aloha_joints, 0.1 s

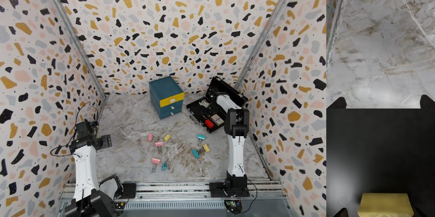R joints 0 140 117 -60 -6 -30, 504 -287 32, 14 11 -98, 51 -86 -2, 65. L joints 26 56 48 -56 5 10, 214 397 164, 44 12 -89, 26 -96 0, 76. Camera -123 51 877, 64 0 -77, -1 -100 -1
[0.462, 0.984, 0.845, -0.970, 0.086, 0.180, 0.85, -0.003, 2.445, 2.050, -1.048, -0.106, -0.528, 0.73]

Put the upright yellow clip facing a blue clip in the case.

[0.462, 0.984, 0.845, -0.970, 0.086, 0.180, 0.85, -0.010, 2.332, 2.049, -1.107, -0.160, -0.651, 0.73]
